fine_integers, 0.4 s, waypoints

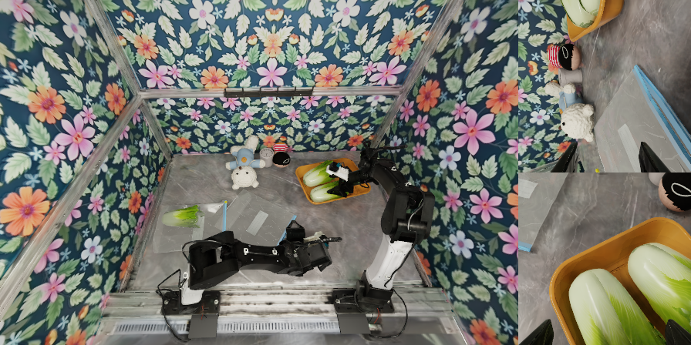R 428 -258 140, 27 65 -71, 95 -30 9, 83. L 231 -73 119, 90 -6 -44, -44 -5 -90, 48. Camera -124 52 890, 64 1 -77, 0 -100 -1
42798,-25822,14032,-20621,-15719,-9315,8281,23138,-7349,11884,-15697,15440,-10365,4810

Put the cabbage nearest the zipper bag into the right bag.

43053,-27116,12876,-19038,-18420,-8148,8397,23288,-8961,9005,-15148,14790,-9830,4768
